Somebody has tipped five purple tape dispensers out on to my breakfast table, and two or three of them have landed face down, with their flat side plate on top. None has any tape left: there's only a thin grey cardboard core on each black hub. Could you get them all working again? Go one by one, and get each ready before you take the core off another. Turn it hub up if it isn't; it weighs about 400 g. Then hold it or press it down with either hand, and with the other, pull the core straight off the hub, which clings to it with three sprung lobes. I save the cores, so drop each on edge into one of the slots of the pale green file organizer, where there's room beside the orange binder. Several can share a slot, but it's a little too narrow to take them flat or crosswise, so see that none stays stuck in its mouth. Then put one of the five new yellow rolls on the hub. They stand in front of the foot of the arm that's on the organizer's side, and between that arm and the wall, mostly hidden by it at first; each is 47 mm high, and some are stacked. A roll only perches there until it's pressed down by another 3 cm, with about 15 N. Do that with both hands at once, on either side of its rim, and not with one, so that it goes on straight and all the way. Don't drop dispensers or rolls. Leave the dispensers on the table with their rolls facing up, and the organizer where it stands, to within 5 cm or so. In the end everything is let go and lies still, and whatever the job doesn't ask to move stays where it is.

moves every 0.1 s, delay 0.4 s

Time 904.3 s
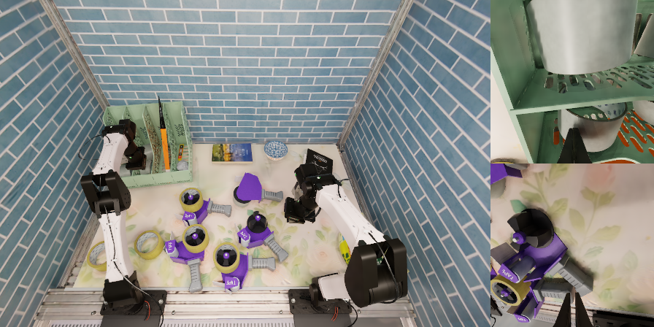C550 R543689343474597503595526483005 L391699410499599515486485598000

L500514508501500500500
L499512514503500501500
L499510520506500501500
L498509523507500501500
L498503516506500501500
L499495509504499500500
L500490500502499500500
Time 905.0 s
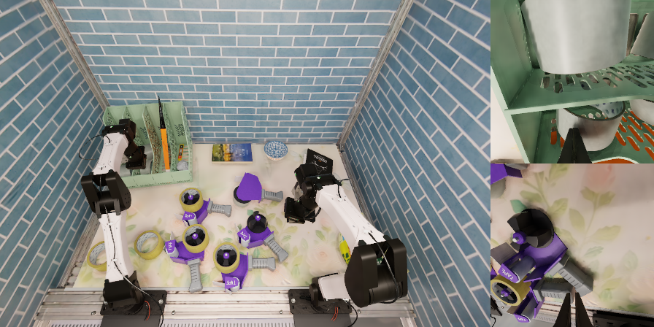C550 R543689343474597503595526483005 L391698413498598518486482597000

L500483496502499500500
L502485483497499499500
L504487472492499499500
L505492467489499498500
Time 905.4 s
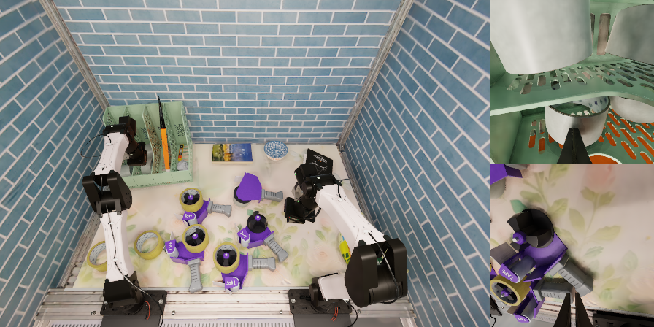C550 R543689343474597503595526483005 L390697417497597525487475596000

L505496466488499498500
L503502474489499498500
L502509480490499499500
L501515487492499499500
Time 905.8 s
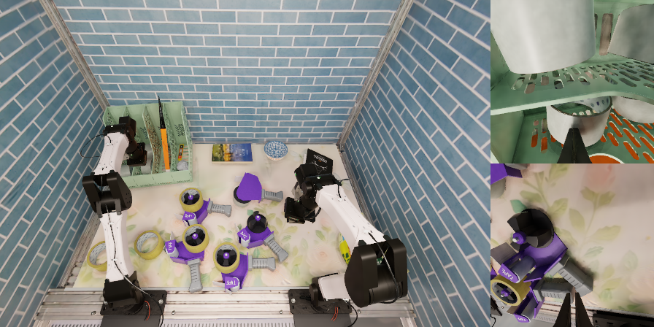C550 R543689343474597503595526483005 L391698414498598521486479597000

L500521491493499499500
L500523493494499499500
L500523493495499500500
L500514495497499500500
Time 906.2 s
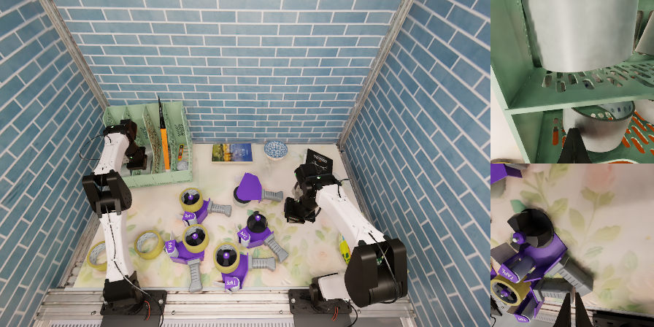C550 R543689343474597503595526483005 L392700410500599513486487598000

L499505496
L498499503502499501500
L498499507503499501500
L497500510504499501500
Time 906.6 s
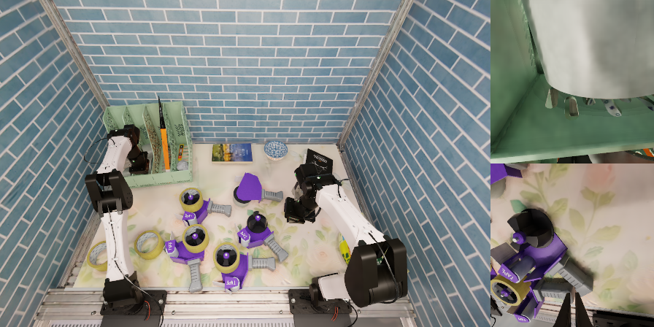C550 R543689343474597503595526483005 L392708409500600508486492599000

L497500513505499501500
L497498516507499501500
L496494519509499502500
L497493518509499501500
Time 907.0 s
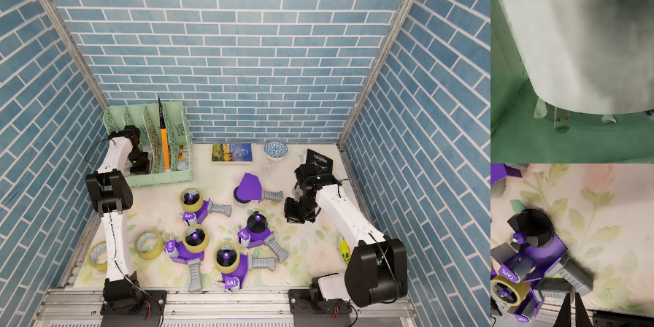C550 R543689343474597503595526483005 L391709411500599511486489598000

L497494516508499501500
L498495514507499501500
L499496509504499500500
L499497507504499500500
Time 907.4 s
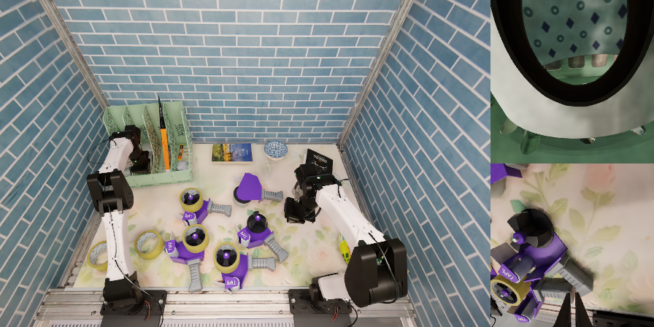C550 R543689343474597503595526483005 L391709415499599517486483598000

L499497507504499500500
L499497509504500500500
L499497508504500500500
L499497506503499500500
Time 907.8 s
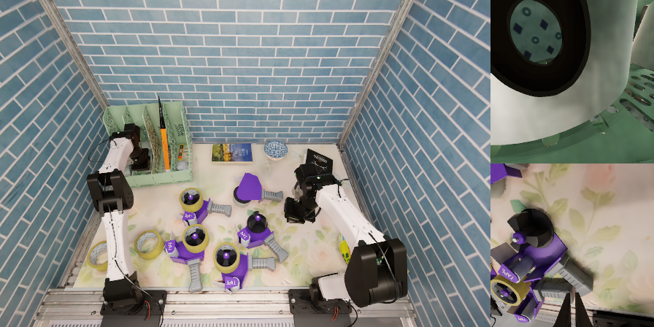C550 R543689343474597503595526483005 L390709419498597522487477596000

L500497506503499500500
L500497506503499500500
L500497506
L500497506503500500500
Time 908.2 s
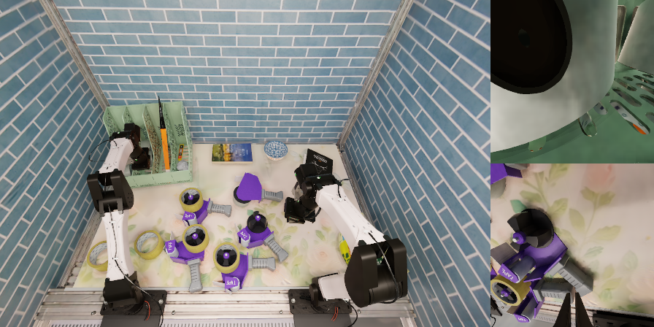C550 R543689343474597503595526483005 L390709420497597524487475596000

L500497506503500500500
L500497506
L500497505
L500497505
L500497505
L500497505
L500498503
L500498501
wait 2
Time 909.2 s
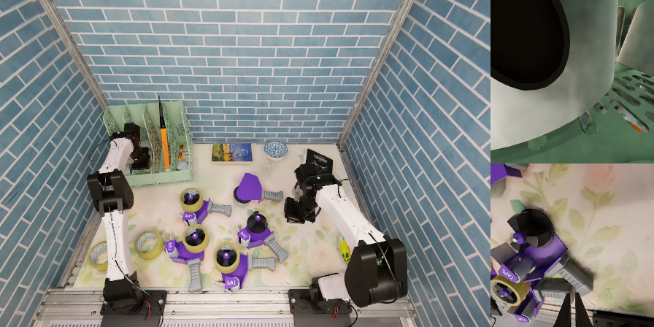C550 R543689343474597503595526483005 L389708421497596526486474596000

hold
L501490496
L501482493
L502465488501500500500
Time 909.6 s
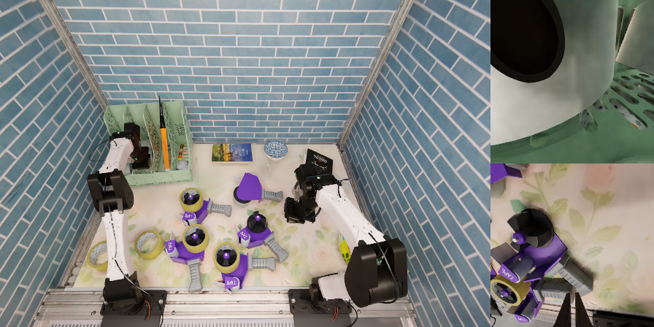C550 R543689343474597503595526483005 L390708422497596527486473595000

L502449482
L503432475502501501500
L503422469502503502500
L506433453499512504500
L508450439496521507500
L510473425493528509540
L509484426494531510540
L508491431496533510529
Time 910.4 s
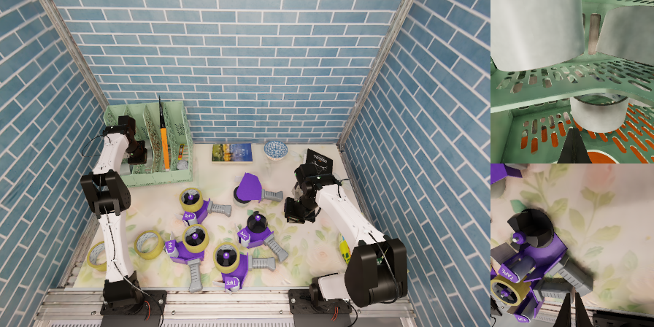C550 R543689343474597503595526483005 L390691419497594533489466594000

L508493435498534511506
L508494436498535511500
L507495435498535511500
L507496435498535511500
